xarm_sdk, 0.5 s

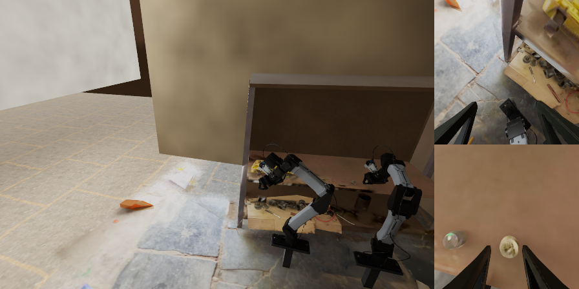R 363 -222 454, 52 18 -83, 33 -94 0, 51. L 90 393 496, 32 39 -86, 76 -65 -2, 92. Camera -971 384 1232, 87 25 -42, 28 -96 0
right.set_servo_cartesian([362.9, -221.6, 453.9, 179.8, -33.4, 19.6])
right.set_gripper_position(473)
left.set_servo_cartesian([90.1, 393.1, 496.2, -178.8, -30.3, 49.0])
left.set_gripper_position(850)

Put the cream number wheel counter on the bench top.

right.set_servo_cartesian([362.4, -221.2, 468.1, 179.9, -33.6, 19.6])
right.set_gripper_position(478)
left.set_servo_cartesian([90.3, 393.0, 496.4, -178.8, -30.3, 48.9])
